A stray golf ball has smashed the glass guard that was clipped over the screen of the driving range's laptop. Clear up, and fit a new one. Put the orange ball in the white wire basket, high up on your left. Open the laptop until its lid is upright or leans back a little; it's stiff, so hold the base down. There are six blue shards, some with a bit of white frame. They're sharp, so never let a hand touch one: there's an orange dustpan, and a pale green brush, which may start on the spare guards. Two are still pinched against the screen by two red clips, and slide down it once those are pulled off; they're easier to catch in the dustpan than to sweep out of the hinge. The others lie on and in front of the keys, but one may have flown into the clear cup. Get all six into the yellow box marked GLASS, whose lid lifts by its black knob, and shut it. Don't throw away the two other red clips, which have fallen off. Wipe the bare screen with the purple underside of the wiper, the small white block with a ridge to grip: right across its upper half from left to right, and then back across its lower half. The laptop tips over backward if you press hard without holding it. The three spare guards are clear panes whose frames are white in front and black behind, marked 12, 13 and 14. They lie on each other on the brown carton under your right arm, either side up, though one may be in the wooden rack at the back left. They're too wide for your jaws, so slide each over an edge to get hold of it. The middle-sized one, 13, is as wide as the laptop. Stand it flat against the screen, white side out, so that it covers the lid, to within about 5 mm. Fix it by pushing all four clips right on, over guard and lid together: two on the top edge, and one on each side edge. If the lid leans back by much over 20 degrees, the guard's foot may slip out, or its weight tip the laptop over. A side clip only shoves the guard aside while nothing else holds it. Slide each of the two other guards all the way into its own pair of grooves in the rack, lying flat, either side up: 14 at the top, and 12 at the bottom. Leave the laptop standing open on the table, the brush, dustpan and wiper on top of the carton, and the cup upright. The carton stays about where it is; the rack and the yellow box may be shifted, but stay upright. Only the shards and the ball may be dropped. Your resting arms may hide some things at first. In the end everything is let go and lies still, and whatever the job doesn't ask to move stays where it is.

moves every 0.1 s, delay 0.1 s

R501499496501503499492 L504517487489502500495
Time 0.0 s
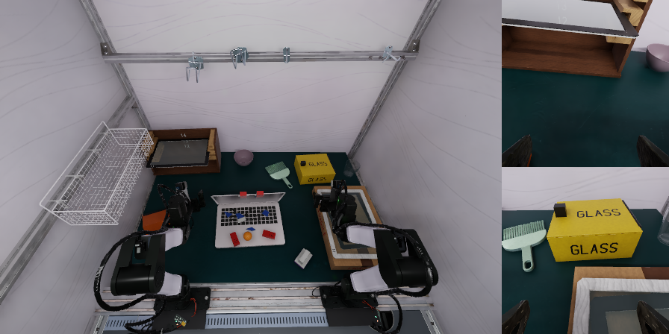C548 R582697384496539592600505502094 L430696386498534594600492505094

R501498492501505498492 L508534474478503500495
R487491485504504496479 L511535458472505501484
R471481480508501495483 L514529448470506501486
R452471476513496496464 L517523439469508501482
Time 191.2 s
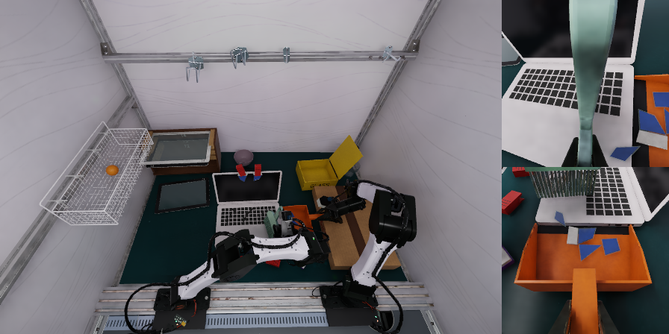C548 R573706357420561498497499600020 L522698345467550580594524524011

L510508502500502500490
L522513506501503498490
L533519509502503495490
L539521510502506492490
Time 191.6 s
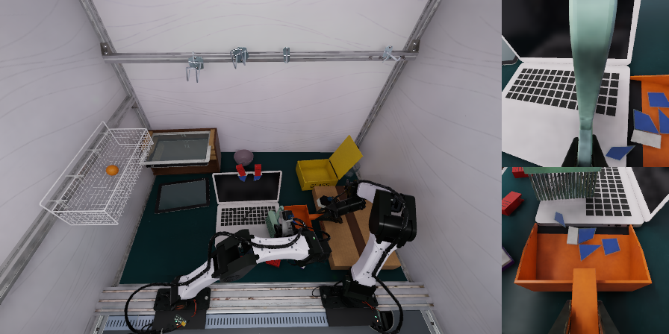C548 R573705357420560498497499600020 L526697346470551581595519523011

L536523509502509493490
L531520508502511493490
L531519507502512490490
L534522506500510487490
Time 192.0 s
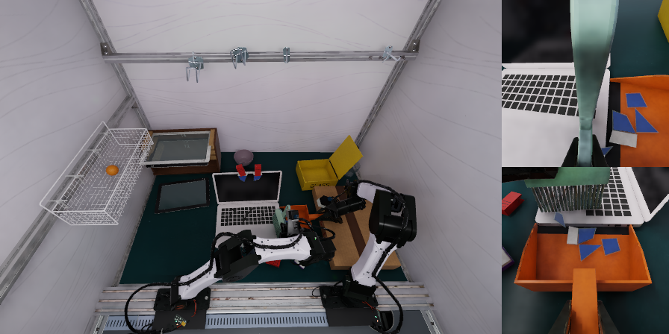C548 R573705357420560498497499600020 L531698348477548585597519515011

L537525506498509487490
L542523507497508486490
L544522507496507486490
L542521507496506487490
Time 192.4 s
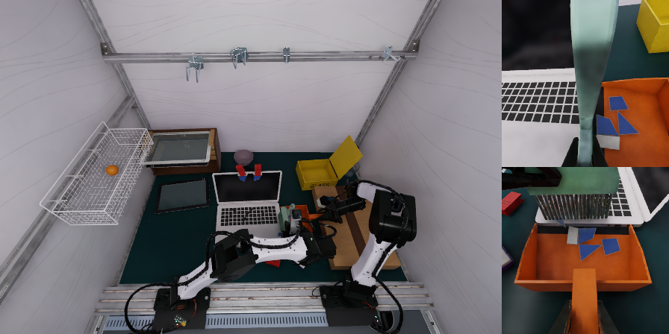C548 R573705357420560498497499600020 L537698350487547587599513508011

L540521506496506489490
L529513505497505496490
L521507503497505500490
L514496502497504501490
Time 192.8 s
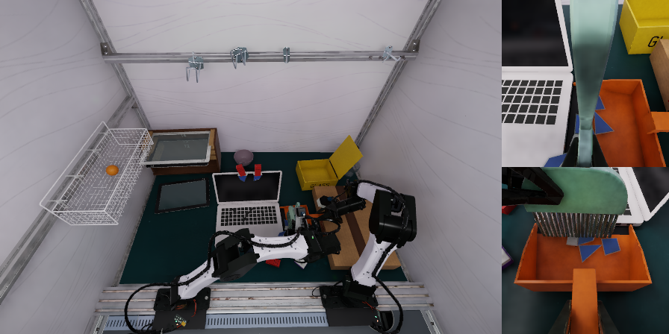C548 R573706358421561499497499600020 L544699352494551586600504504011

L508487502498503502490
L502482501499502502490
L497478500499501502490
L492470497500501500490
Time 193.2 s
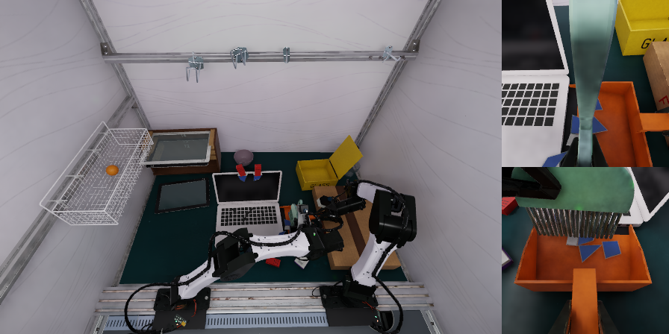C548 R573706358420560499498499600020 L544695352493552585600508503011

L490459496501501497490
L493458496503501494490
L496465496504501493490
L500484497503501496490
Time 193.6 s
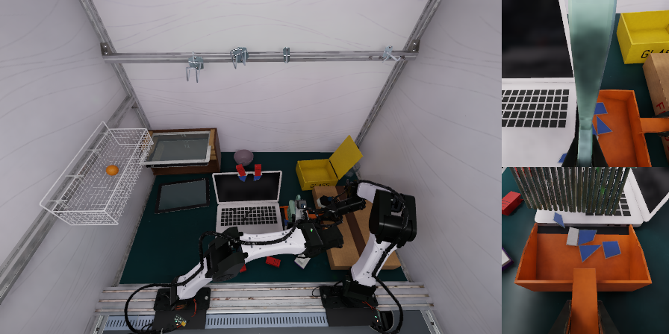C548 R573705357420560499498499600020 L541683351496552585600503503011

L503497498
L505502499
L505501499
L506501500
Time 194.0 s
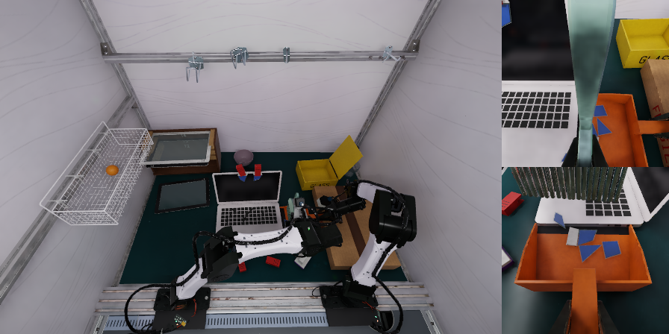C548 R573705357420560498498499600020 L540682350496552585600503503011

L505500500
L504500501
L504501501
L503501501
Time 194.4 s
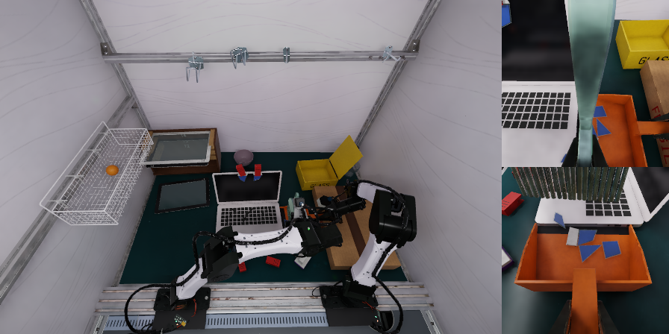C548 R573705357420560498498499600020 L540682351496551586600502503011

L502502500
L502503500
L501503499
L501504499
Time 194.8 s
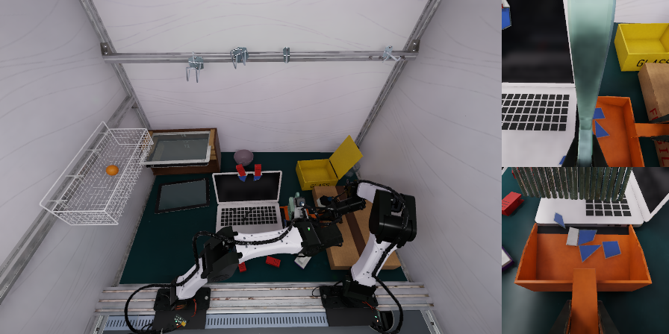C548 R573705357420560498498499600020 L541681351497550586600502503011

L500504500
L500504500
L500504500
L500504500
L500503500
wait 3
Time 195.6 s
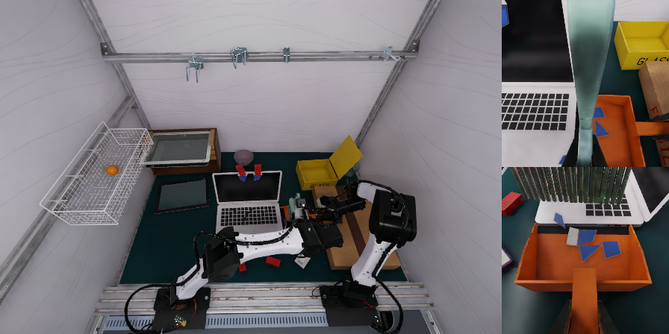C548 R573705357420560498498499600020 L541682351496550586600502503011

hold
L497501497501500499490
L495503495503499497490
L483506491504499498490
L473502488504499498490
L478490491504499495490
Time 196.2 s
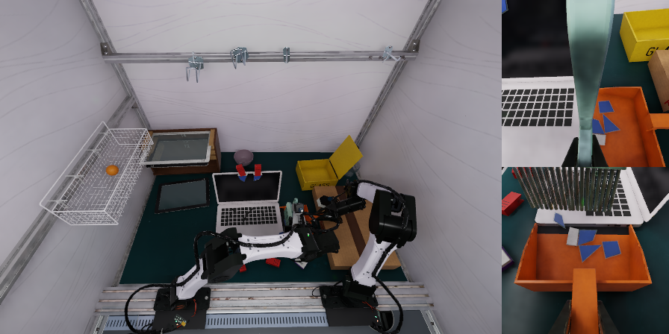C548 R573705357420560499498499600020 L535691348493550586599511502011

L477481491504499492490
L478481491505499491490
L477486490504500493490
L485493493503500494490
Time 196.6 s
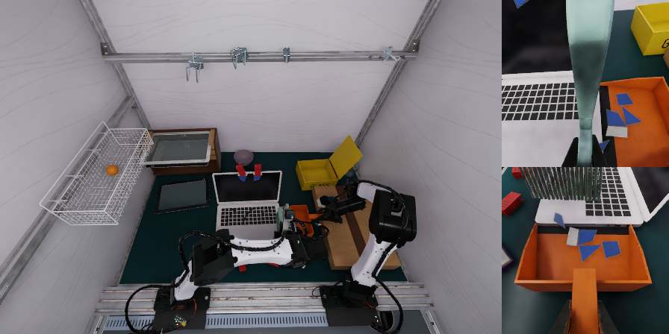C548 R573705357420560499498499600020 L526691345493548587599512502011

L492497496503499493490
L497495499502499493490
L498496500502499494490
L500496501501499494490
